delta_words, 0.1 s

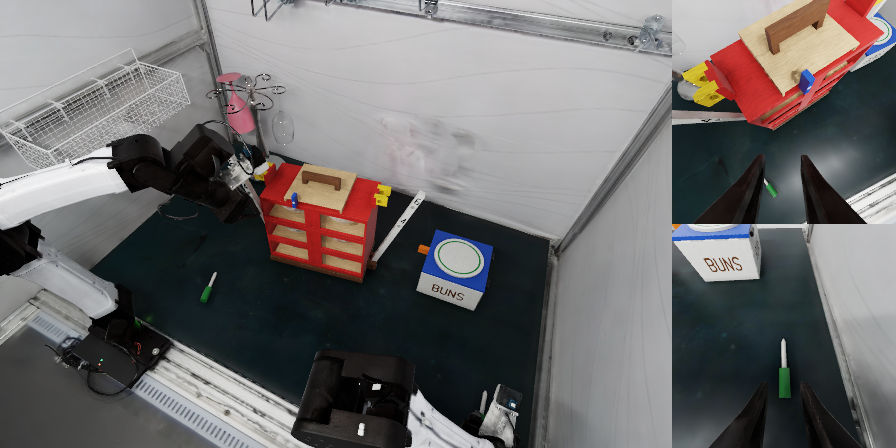R 279 749 193, 35 63 70, 90 -1 -44, 37. L -184 549 557, 47 78 40, 62 3 -79, 38. Camera 817, 0 73 68, 100 0 0

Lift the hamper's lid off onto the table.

R open 1 L right 37 up 24 away 14 tipnear 1 cw 11 tipright 3 open 1
